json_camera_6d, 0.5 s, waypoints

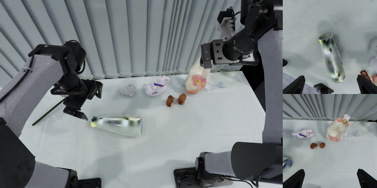R 235 -103 541, -4 11 99, 99 -9 5, 92. L -178 45 621, 19 55 81, 39 -80 45, 92. Camera 688, 0 -57 -82
{"right": {"position": [0.235, -0.103, 0.541], "rotation": [-0.094, -0.989, 0.110, 0.995, -0.089, 0.049], "gripper": 0.092}, "left": {"position": [-0.178, 0.045, 0.621], "rotation": [-0.899, -0.235, 0.369, 0.395, -0.799, 0.454], "gripper": 0.092}}

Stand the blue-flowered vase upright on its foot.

{"right": {"position": [0.235, -0.103, 0.541], "rotation": [-0.094, -0.989, 0.110, 0.995, -0.089, 0.049], "gripper": 0.092}, "left": {"position": [-0.138, 0.086, 0.669], "rotation": [-0.944, 0.020, 0.330, 0.177, -0.812, 0.556], "gripper": 0.092}}
